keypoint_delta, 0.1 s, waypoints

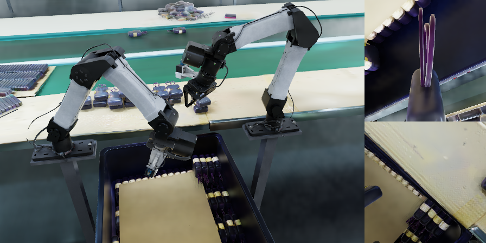R 44 574 903, -34 93 13, 61 11 79, 74. L -60 693 780, -1 76 65, -90 -29 32, 25. Camera 697, 0 60 80, 100 0 0

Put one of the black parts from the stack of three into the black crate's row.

R531504507479486573499474543 L532512524497532456483518471
